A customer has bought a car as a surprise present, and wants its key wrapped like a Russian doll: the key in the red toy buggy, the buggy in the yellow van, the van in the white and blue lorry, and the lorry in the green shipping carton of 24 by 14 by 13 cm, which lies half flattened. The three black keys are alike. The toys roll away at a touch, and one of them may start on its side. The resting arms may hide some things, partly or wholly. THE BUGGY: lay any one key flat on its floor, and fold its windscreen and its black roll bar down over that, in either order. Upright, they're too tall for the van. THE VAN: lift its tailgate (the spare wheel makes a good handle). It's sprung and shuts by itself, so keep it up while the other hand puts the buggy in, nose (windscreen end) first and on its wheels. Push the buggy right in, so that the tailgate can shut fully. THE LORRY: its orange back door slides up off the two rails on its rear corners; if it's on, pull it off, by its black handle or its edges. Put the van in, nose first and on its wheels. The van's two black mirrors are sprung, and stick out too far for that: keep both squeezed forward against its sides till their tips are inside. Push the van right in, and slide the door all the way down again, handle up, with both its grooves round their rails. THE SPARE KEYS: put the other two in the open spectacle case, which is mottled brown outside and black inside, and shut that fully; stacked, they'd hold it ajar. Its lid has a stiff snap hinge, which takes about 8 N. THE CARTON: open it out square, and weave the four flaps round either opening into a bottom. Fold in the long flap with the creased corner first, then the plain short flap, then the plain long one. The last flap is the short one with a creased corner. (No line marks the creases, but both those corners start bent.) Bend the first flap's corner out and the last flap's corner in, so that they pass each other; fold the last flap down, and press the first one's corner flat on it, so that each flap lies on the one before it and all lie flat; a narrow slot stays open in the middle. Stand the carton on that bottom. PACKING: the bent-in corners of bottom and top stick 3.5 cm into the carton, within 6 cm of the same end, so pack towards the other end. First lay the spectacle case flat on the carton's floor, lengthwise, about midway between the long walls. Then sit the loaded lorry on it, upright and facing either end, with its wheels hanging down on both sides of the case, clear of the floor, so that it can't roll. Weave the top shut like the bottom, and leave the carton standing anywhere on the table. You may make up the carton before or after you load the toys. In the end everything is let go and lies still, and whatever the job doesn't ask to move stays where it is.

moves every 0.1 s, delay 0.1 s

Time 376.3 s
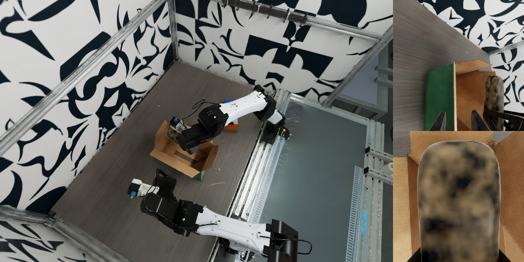C561 R494692343460587527554499584062 L469680305464542583535423554029

R493486507500502505490
R493486507500502505490
R493486507500502505490
R492486507500502506490
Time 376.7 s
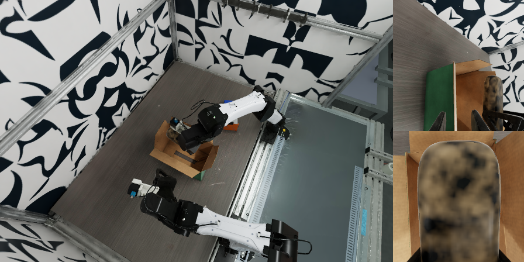C561 R494692343460588527554498584062 L469680305464542583535423554029

R492486507500502506490
R492486507500502506490
R492486507500502506490
R492486507500502506490
R492486507500502506490
R492486507501502506490
R493486506501502506490
R495487504501501505490
